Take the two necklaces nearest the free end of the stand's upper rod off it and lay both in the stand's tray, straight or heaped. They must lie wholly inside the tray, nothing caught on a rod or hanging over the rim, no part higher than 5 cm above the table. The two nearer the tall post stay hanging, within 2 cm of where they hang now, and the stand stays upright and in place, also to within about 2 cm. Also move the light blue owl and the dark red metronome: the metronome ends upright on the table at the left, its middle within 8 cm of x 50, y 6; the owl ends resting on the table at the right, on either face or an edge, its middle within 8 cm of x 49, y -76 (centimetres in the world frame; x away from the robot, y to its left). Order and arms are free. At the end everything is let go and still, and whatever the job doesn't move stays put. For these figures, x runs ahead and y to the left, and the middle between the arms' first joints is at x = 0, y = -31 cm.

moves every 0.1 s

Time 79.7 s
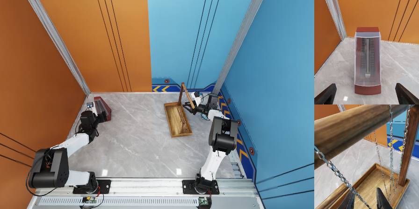C550 R542683401417523551556525579025 L393684389483536591598501518092

R500499500501500500467
R500499500501500500486
hold
hold
hold
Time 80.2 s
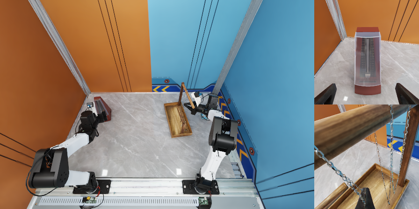C550 R542683401417523551556524579002 L393684389483536591598501518092

R503497489
R505494480
R508493466
R510491458
R510492453
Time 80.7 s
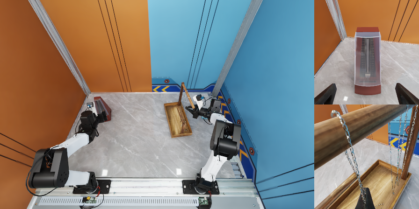C550 R545682392418524552557524579002 L393684389483536591598501518092

R507492451
R504493461
R503492461
R503493459
R502493462
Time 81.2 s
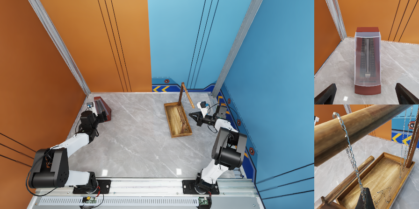C550 R548682378419525553558523578002 L393684389483536591598501518092

R502491463
R500490466500497502500
R499490467500497502500
R498489470500498503500
R496489477500498503500
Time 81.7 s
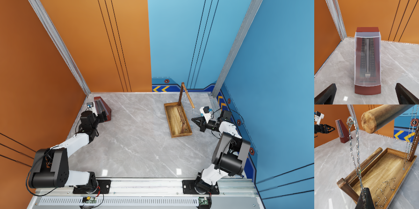C550 R550682368419526552558522579002 L393684389483536591598501518092

R497482478500498504500
R498474477501498504500
R499474481501499504500
R497476487502499503500
R496481492502498503500
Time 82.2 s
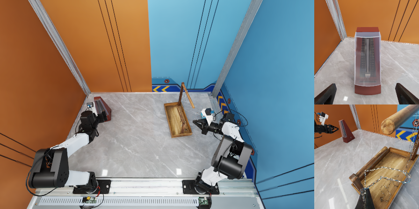C550 R550679363418526551557523579002 L393684389483536591598501518092

R496485495501499503500
R497485497501499503500
R498486497501499504500
R499487498501500503500
R499490498
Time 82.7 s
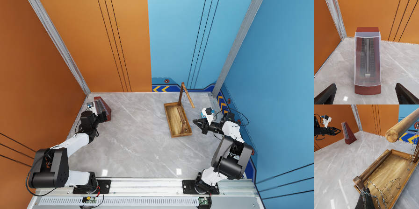C550 R550676362417524551556523580002 L393684389483536591598501518092

R499495498
hold
hold
R501502501
R500502501
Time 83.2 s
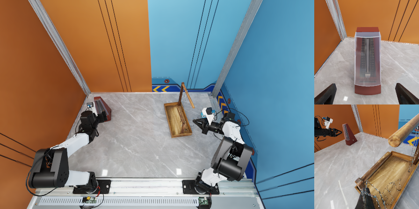C550 R549674361417523551555523580002 L393684389483536591598501518092

R500502501
R500502501
R500502500
hold
R500502500
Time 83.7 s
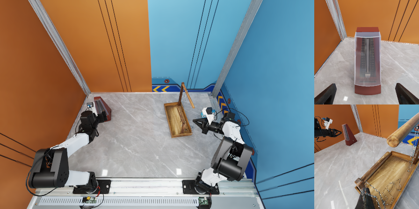C550 R550674362417523551556523580002 L393684389483536591598501518092

R500502500
R500502499
R500502499
R500502499
hold
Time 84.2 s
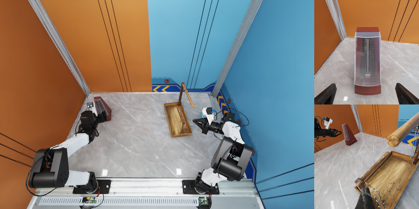C550 R550675362417523551556523580002 L393684389483536591598501518092

hold
hold
hold
hold
hold
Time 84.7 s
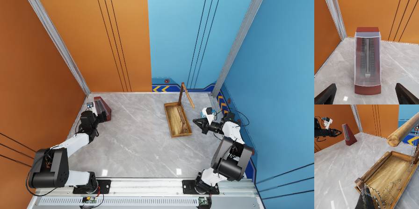C550 R549675362417523551556524580002 L393684389483536591598501518092

hold
hold
hold
hold
hold
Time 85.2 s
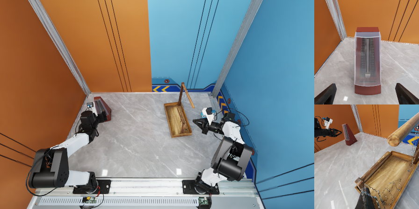C550 R549675361417523551556523580002 L393684389483536591598501518092

hold
hold
hold
hold
hold
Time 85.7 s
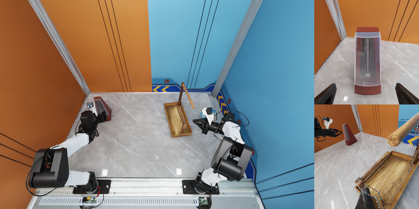C550 R549675361417523551556523580002 L393684389483536591598501518092

hold
hold
hold
hold
hold
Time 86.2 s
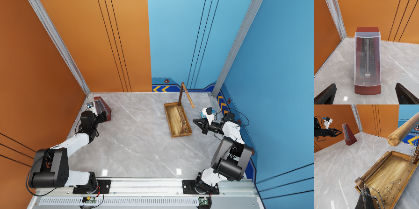C550 R550675361417524551556523580002 L393684389483536591598501518092

hold
hold
hold
hold
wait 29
R494499510504503500500
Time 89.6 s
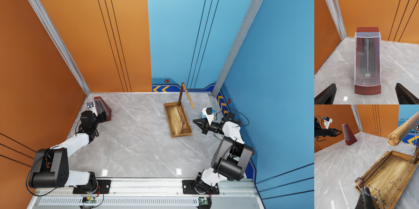C550 R550675362417523551556524579002 L393684389483536591598501518092

R487499519508507499500
R482496529513512497500
R483486541520515495500
R492493543520514495500
R495505537517512497500
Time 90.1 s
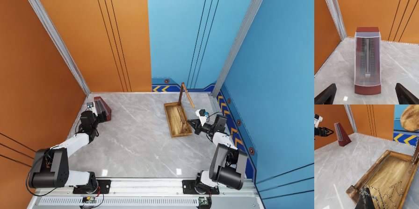C550 R542683367422522559563520575002 L393684389483536591598501518092

R499514529515509498500
R504520522513506498500
R505519517513504496500
R503519515513503496500
R499518519510500493500
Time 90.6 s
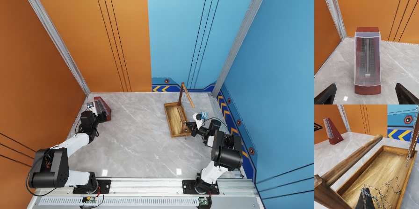C550 R543698372426520564567518572002 L393684389483536591598501518092

R496518523508499491500
R494511531506496488500
R494508536504495486500
R496504528503497489500
R495508522500497490500
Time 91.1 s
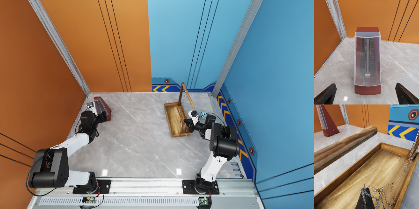C550 R541703381425526561565511576002 L393684389483536591598501518092

R495512517497498491500
R495511520497497491500
R496507517499498492500
R496506514500498493500
R496506512500498494500
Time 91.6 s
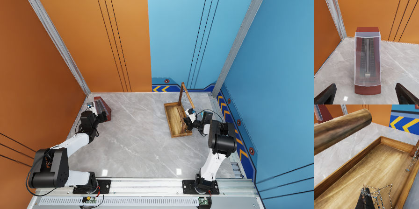C550 R539708386425536556563511577002 L393684389483536591598501518092

R496504513500498494500
R497502514501498494500
R497501514501498494500
R496501514501498495500
R496501511502498496500
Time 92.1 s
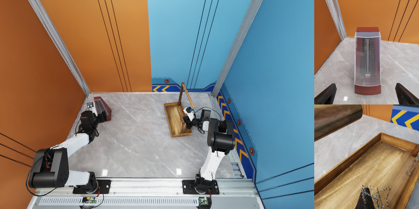C550 R538710389426541554562510578002 L393684389483536591598501518092

R497500509502498497500
R498498507503499497500
R499496507504499497500
R498495507504499498500
R498495507504499498500
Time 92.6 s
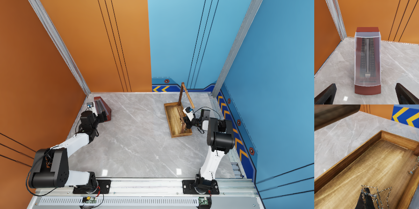C550 R538711390426542553562510578002 L393684389483536591598501518092

R498495507504499498500
R499496505503500499500
R500498503
R501499502
hold
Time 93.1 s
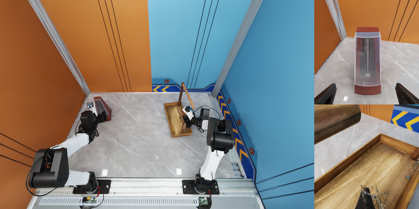C550 R537710391426542554561507579002 L393684389483536591598501518092

hold
hold
hold
hold
hold
hold
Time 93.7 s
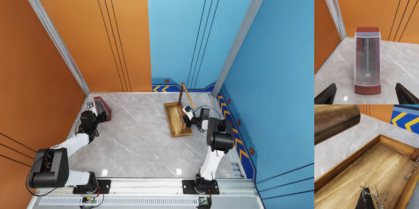C550 R538709391427541554561506579002 L393684389483536591598501518092

R500501499499500500533
R500501499499500500533
R500500499499500500522
hold
hold
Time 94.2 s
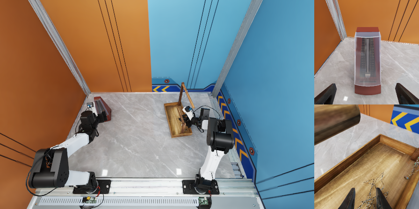C550 R537710391427541554561506579033 L393684389483536591598501518092

hold
hold
hold
hold
hold
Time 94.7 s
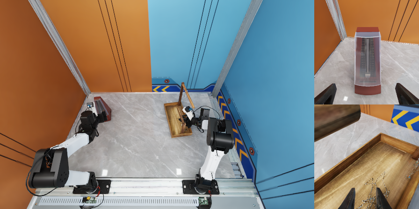C550 R537710391426542553561508579033 L393684389483536591598501518092

hold
hold
R500498501
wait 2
R511494494
R523489488
R532482481500500500500
R535474477
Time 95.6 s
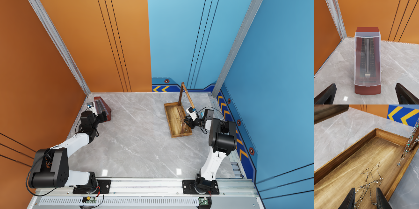C550 R544710389428544554564509577033 L393684389483536591598501518092

R531470474501497500500
R518477477500496501500
R520475467497496498515
R526470458494497494515
R527465456494498493517
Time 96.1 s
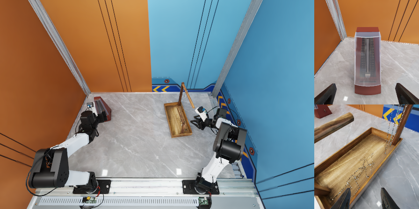C550 R559699380432548555565506576049 L393684389483536591598501518092

R525466458494499492509
R509484466493497495505
R498498475492497499500
R493503483494497501500
R495502489496498501500
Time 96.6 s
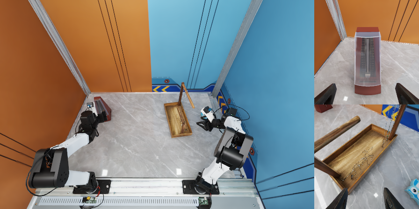C550 R565692372435555553565505576056 L393684389483536591598501518092

R497500492
R497499494
R498499496
R499498498
R500498499
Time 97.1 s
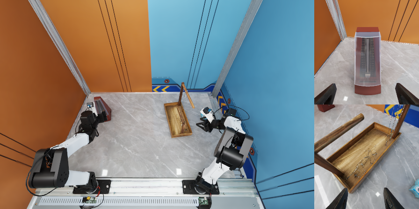C550 R564693371434556551564507576056 L393684389483536591598501518092

R500498500
R500498500
R500498501
hold
hold
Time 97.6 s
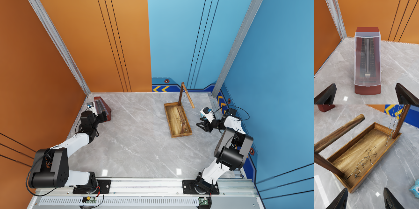C550 R564692370434556551564507576056 L393684389483536591598501518092

hold
hold
hold
hold
hold
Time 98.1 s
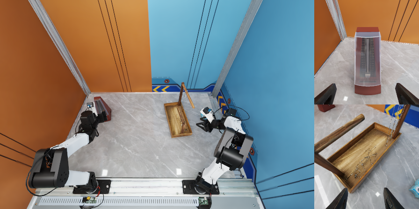C550 R564692370434556551564507576056 L393684389483536591598501518092

hold
hold
hold
hold
hold
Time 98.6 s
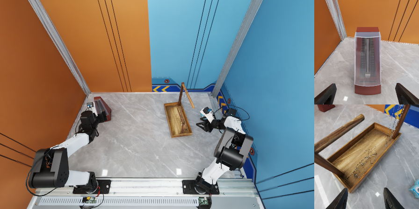C550 R564692371434556551564506576056 L393684389483536591598501518092

done
